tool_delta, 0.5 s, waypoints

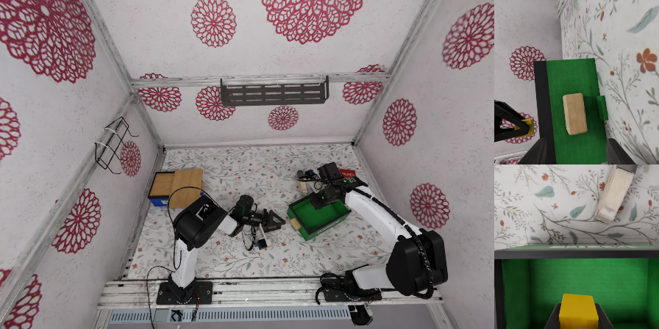R 258 762 424, -15 93 33, 90 -1 44, 24. L 116 831 354, 96 25 -10, -24 97 2, 52. Camera 888, -2 77 64, 100 3 0

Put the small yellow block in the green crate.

R488497562501498501495 L500500500500500500501
